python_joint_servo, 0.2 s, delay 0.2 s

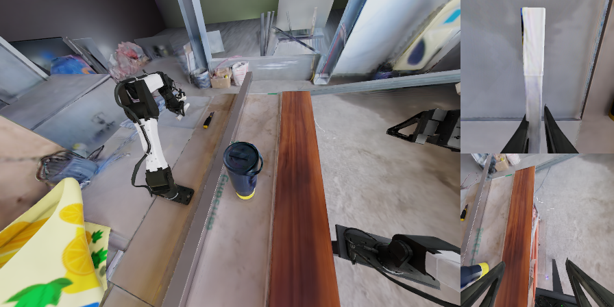R joints 13 55 70 -66 -4 15, 233 -318 269, 62 22 -75, 7 -97 -22, 91. L joints 24 137 122 -67 5 22, 464 578 46, 16 -1 -99, 2 -100 1, 17. Camera -82 3 551, 51 27 -82, 29 -95 -13
right.servo_j([0.226, 0.952, 1.228, -1.144, -0.063, 0.261])
right.gripper.move(0.091)
left.servo_j([0.421, 2.400, 2.134, -1.166, 0.086, 0.389])
left.gripper.move(0.017)

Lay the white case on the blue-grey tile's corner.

right.gripper.move(0.092)
left.servo_j([0.430, 2.444, 2.085, -1.130, 0.060, 0.382])
left.gripper.move(0.000)
